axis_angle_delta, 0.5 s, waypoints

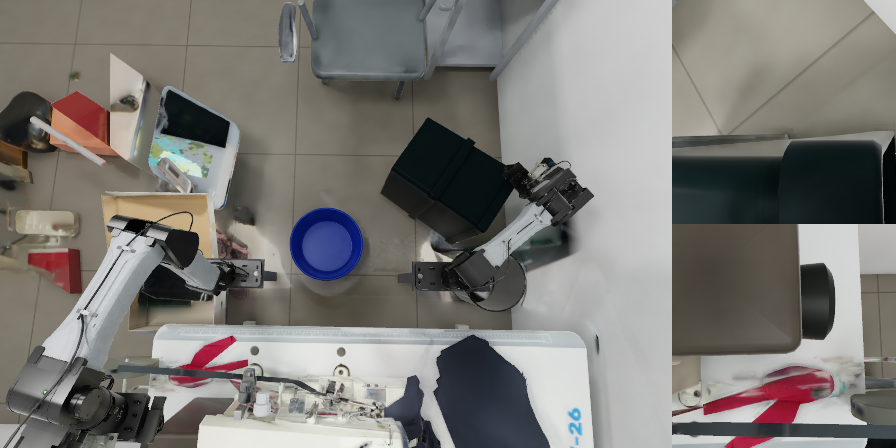R 272 -361 1032, 48 -2 -88, -2 -100 2, 92. L -385 656 429, -60 -3 -80, 52 74 -42, 88. Camera 18 -6 1705, -16 0 -99, -2 100 0

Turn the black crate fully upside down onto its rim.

right position: 0.0 0.0 0.0
left position: 0.2 0.4 -1.1; rotation: 0.73 -0.35 -0.59 1.2; gripper: 8.9
